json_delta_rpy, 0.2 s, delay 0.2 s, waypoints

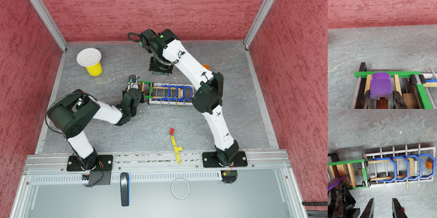R 364 -28 185, 20 -2 -98, -18 -98 -1, 26. L 359 103 90, 93 -7 -35, -8 -100 -1, 30. Camera -195 -17 917, 46 -2 -89, -3 -100 0

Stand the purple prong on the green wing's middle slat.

{"right": {"position": {"x": -0.1, "y": 0.1, "z": 0.3}, "rotation": {"roll": 0.0, "pitch": 0.0, "yaw": 0.3}, "grip": 0.27}, "left": {"position": {"x": -0.2, "y": -2.3, "z": 1.1}, "rotation": {"roll": -0.3, "pitch": -0.1, "yaw": -0.9}, "grip": 0.00}}
